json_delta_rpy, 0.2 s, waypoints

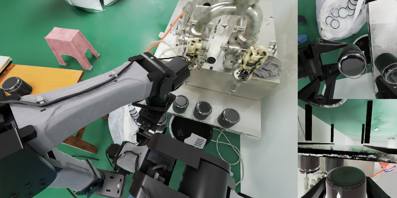R 229 34 17, 88 -33 -35, 34 94 -5, 61. L 241 36 117, 3 -1 -100, 92 -40 3, 92. Camera 51 -1 582, 47 15 -87, 16 -98 -8

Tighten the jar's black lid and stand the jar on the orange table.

{"right": {"position": {"x": -5.9, "y": 6.8, "z": 12.7}, "rotation": {"roll": 1.6, "pitch": -1.7, "yaw": 0.9}, "grip": 0.50}, "left": {"position": {"x": -6.9, "y": 1.6, "z": -8.2}, "rotation": {"roll": 1.0, "pitch": 1.9, "yaw": -0.1}}}
